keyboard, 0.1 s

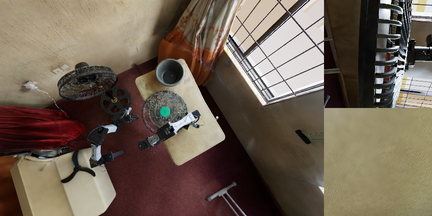R 227 1249 128, 8 99 -8, -46 -4 -89, 92. L -243 1246 179, 97 15 20, 14 -99 7, 92. Camera 1270, 0 98 21, 100 0 0

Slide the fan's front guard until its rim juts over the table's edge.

-
